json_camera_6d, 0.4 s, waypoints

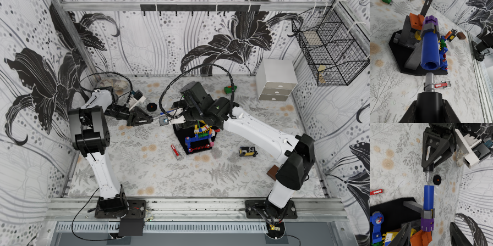R -35 -36 784, -57 0 82, -22 -96 -15, 49. L -164 -16 901, 91 25 34, 20 47 -86, 27. Camera 903, -1 -52 -86
{"right": {"position": [-0.035, -0.036, 0.784], "rotation": [-0.788, 0.270, -0.553, -0.222, -0.963, -0.153], "gripper": 0.049}, "left": {"position": [-0.164, -0.016, 0.901], "rotation": [0.374, -0.847, -0.377, 0.197, 0.470, -0.861], "gripper": 0.027}}

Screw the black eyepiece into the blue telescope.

{"right": {"position": [-0.035, -0.036, 0.784], "rotation": [-0.788, 0.269, -0.553, -0.222, -0.963, -0.153], "gripper": 0.050}, "left": {"position": [-0.164, -0.019, 0.897], "rotation": [0.378, -0.839, -0.392, 0.201, 0.488, -0.850], "gripper": 0.000}}
